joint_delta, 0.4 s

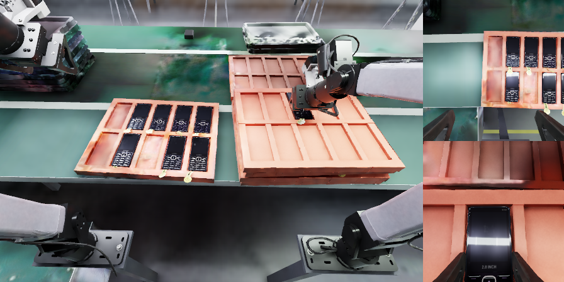R joints 7 89 59 -21 4 4, 407 -268 114, 62 2 -78, 3 -100 0, 55. L joints 12 77 99 -84 6 11, 280 353 305, 47 0 -88, -1 -100 0, 92. Camera -98 8 544, 62 1 -78, 2 -100 0

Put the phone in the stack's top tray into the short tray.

R504437531450501505460
